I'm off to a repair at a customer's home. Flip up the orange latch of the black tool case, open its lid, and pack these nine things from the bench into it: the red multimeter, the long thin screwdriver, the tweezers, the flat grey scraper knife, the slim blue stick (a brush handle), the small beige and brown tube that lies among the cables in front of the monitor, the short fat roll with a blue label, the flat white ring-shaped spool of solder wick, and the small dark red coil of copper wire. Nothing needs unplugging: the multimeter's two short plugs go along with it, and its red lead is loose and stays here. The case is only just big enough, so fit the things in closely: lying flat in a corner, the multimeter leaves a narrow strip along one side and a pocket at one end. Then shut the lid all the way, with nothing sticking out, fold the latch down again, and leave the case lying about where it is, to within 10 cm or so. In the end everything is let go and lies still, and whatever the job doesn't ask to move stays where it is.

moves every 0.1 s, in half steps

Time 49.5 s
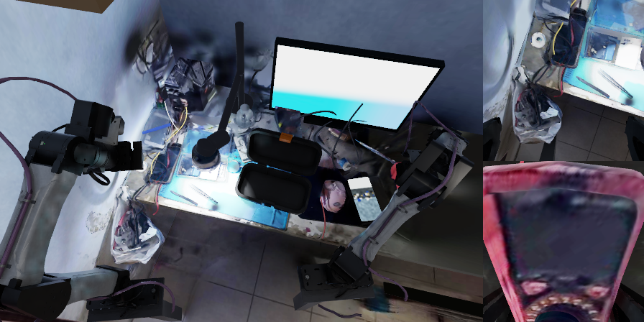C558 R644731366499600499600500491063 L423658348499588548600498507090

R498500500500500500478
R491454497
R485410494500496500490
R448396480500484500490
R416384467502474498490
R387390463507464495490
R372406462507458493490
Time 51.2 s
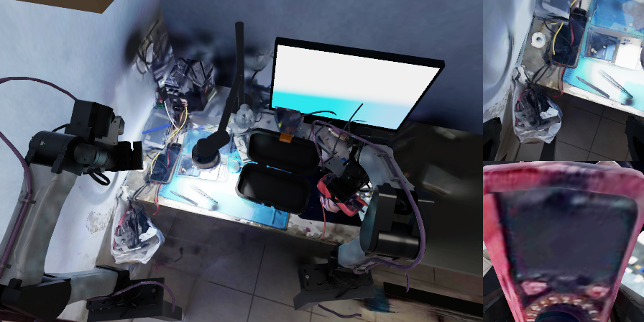C558 R575711347500600496577503563063 L423658348499588548600498507090

R376490534506470499490
R378494548506472499490
R381496564508472501490
R379492580512472502490
R377488582515472504490
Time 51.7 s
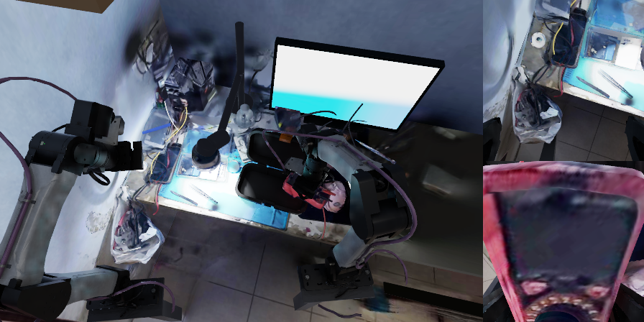C558 R550715354502600493557505582063 L423658348499588548600498507090

R373488581515470504490
R373490577513470504490
R370490573511468504490
R398500561511476504490
R428508544509482505490
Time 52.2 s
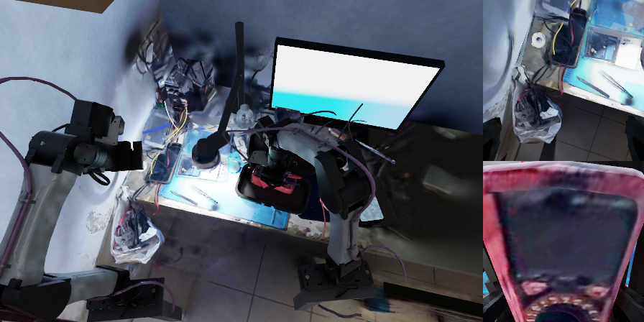C558 R526720365502600496537503593063 L423658348499588548600498507090

R460508527507488503490
R472502525509492503490
R476488528511494504490
R478476528513496506490
R482472525513498506490
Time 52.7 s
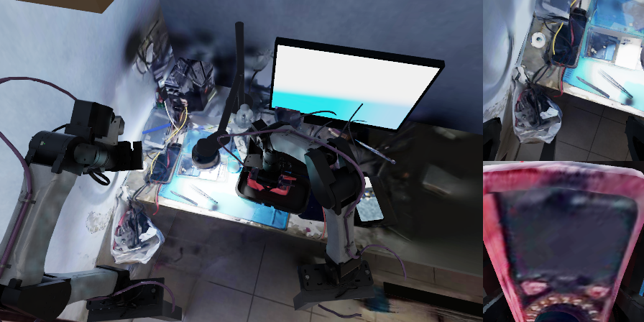C558 R523724366503600494534505594063 L423658348499588548600498507090

R483472523511498504490
R485472523511498504490
R485472521511498504490
R488476516509498503490
R493482509506498501490
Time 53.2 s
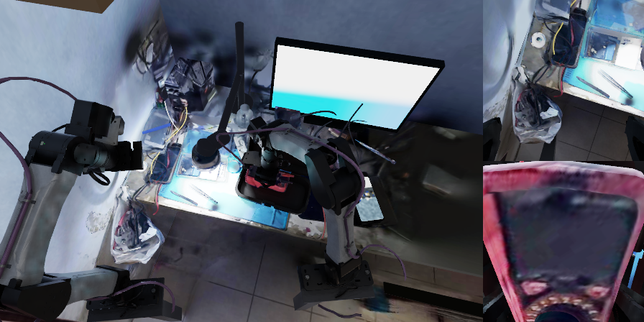C558 R521723368501600497533502594063 L423658348499588548600498507090

R499486506
R503488504
R502490502
R502490502
R502490502
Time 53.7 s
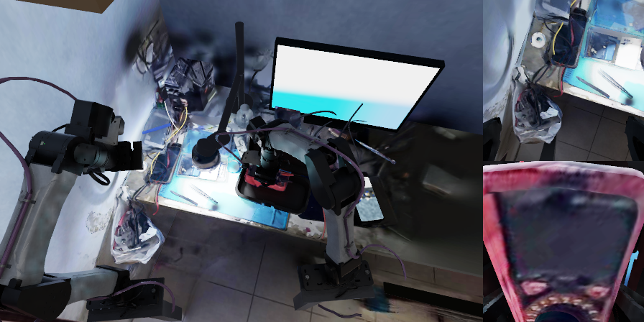C558 R521722369502600498533501594063 L423658348499588548600498507090

R500490502
R500492502
R500496500
hold
hold
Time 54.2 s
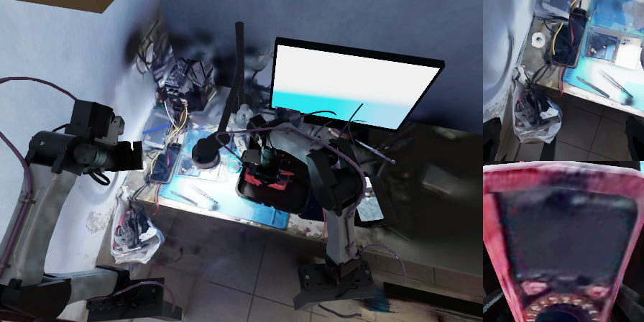C558 R521721369501600499533500595063 L423658348499588548600498507090

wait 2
R502524500
R502544500
R502546498
R501550496
R500552498
R500546500
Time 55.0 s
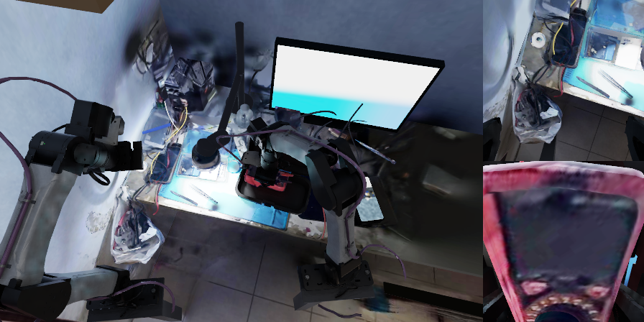C558 R521724369500600501533499594063 L423658348499588548600498507090

R502542498
R503540495493502497514
R505540493493502497508
R505540491493500497506
R506538489491500497500
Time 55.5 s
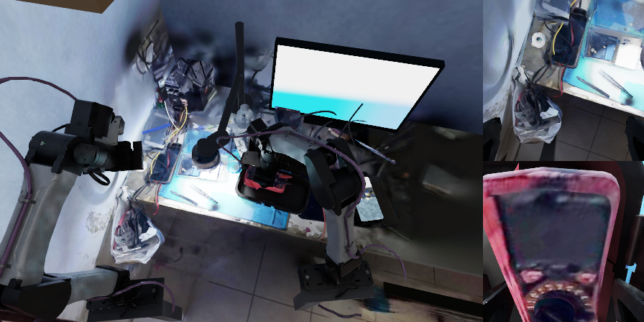C558 R521726370500600502533499594071 L423658348499588548600498507090

R506530489493500497500
R503516493
R499504496
R500492500
R500484498
R500466498
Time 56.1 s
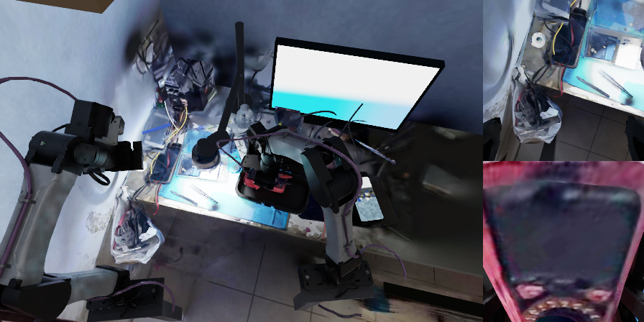C558 R521729369501600499533500595071 L423658348499588548600498507090

R500448498
R498448500
R496454503
R500464500
R500466500
